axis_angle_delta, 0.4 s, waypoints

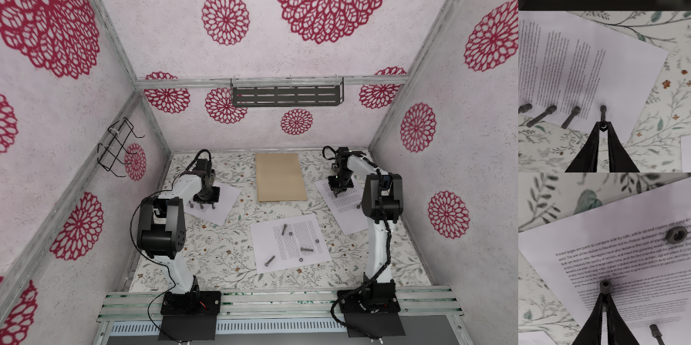R 454 -300 17, 2 0 -100, 0 -100 0, 6. L 386 278 68, 25 -2 -97, -7 -100 0, 12. Camera -125 61 880, 63 0 -77, -1 -100 -1

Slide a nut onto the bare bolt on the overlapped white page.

right position: 0.0 0.0 0.0; gripper: 0.0
left position: -0.2 0.0 0.0; rotation: -0.28 -0.96 -0.02 0.5; gripper: 0.0
